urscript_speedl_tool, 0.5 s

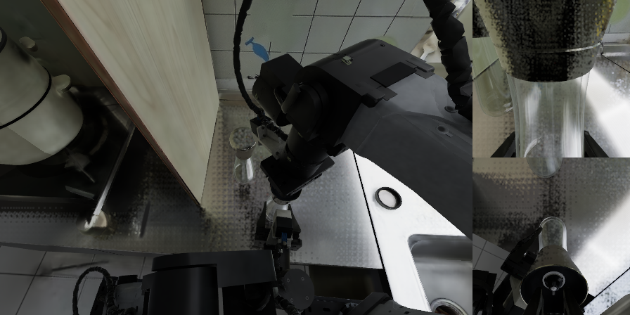R 83 370 161, -3 100 5, 85 0 52, 21. L 84 505 152, 13 6 99, 99 0 -13, 55. Camera 747, -3 86 51, 100 3 0

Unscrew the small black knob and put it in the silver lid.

speedl(in_tool([0.002, 0.001, 0.003, 0.01, 0.00, 0.00]), a=5) # right
rq_move(200) # right
speedl(in_tool([0.000, 0.000, 0.000, 0.00, 0.00, 0.00]), a=5) # left
rq_move(214) # left
